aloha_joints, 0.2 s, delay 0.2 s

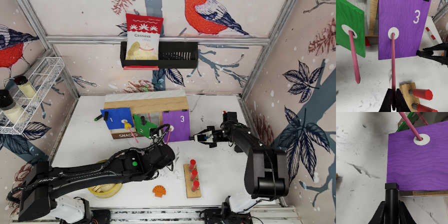R joints -4 92 56 -33 -54 -103, 332 -192 129, 25 79 -56, 86 9 51, 18. L joints -68 85 64 -25 -33 -55, 234 -31 196, 72 -31 -63, -13 -94 32, 5. Camera -116 -31 883, 63 -2 -77, -1 -100 2
[-1.193, 1.491, 1.109, -0.436, -0.570, -0.966, 0.06, -0.064, 1.600, 0.973, -0.573, -0.936, -1.801, 0.19]

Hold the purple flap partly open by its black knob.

[-1.168, 1.516, 1.125, -0.426, -0.562, -0.950, 0.00, -0.064, 1.600, 0.973, -0.573, -0.936, -1.801, 0.00]
